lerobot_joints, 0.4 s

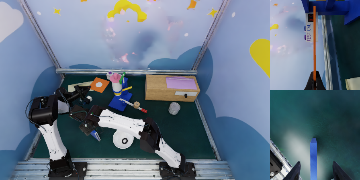R joints 73 131 129 -65 8 17, 195 192 156, 25 32 -91, 79 -61 1, 57. L joints 12 123 56 67 60 89, 492 259 149, 67 -74 1, 1 0 -100, 3. Camera -131 -47 880, 63 -2 -77, -1 -100 2
{"right_j1.pos": 72.6, "right_j2.pos": 130.8, "right_j3.pos": 128.6, "right_j4.pos": -65.0, "right_j5.pos": 7.9, "right_j6.pos": 16.6, "right_grip.pos": 61, "left_j1.pos": 12.0, "left_j2.pos": 123.0, "left_j3.pos": 56.0, "left_j4.pos": 67.4, "left_j5.pos": 59.8, "left_j6.pos": 89.4, "left_grip.pos": 3}

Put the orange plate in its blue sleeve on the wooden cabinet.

{"right_j1.pos": 74.3, "right_j2.pos": 129.0, "right_j3.pos": 119.9, "right_j4.pos": -55.2, "right_j5.pos": 7.9, "right_j6.pos": 19.4, "right_grip.pos": 54, "left_j1.pos": 12.0, "left_j2.pos": 123.0, "left_j3.pos": 56.0, "left_j4.pos": 67.4, "left_j5.pos": 59.8, "left_j6.pos": 89.4, "left_grip.pos": 0}
